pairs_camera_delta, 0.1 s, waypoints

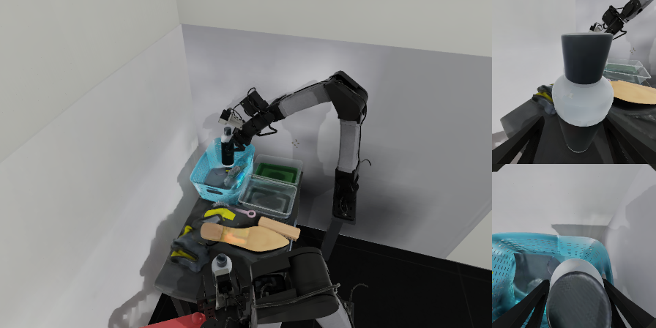R -61 -79 1120, -71 47 53, 18 -60 78, 75. L -70 301 773, -24 -60 76, 97 -14 20, 85. Camera 821, 0 -73 -69

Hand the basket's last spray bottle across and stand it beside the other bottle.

R: position x=-14 y=-3 z=+6 rotation rx=+0.4 ry=-0.8 rz=+0.2 grip=-3 | L: position x=+10 y=-15 z=-28 rotation rx=+0.4 ry=+2.7 rz=-2.0 grip=+1
